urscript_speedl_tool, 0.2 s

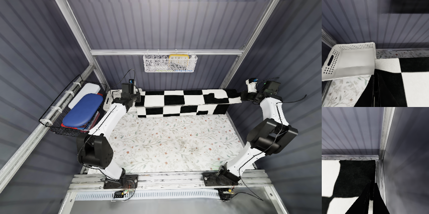R 594 535 561, -1 56 83, 100 0 1, 9. L -188 533 549, -1 55 83, 100 2 0, 9. Camera 795, 0 77 63, 100 0 0

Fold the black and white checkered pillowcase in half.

speedl(in_tool([-0.090, -0.013, -0.102, -0.01, -0.08, 0.00]), a=5) # right
rq_move(238) # right
speedl(in_tool([-0.099, -0.013, -0.103, 0.01, -0.09, 0.02]), a=5) # left
rq_move(236) # left
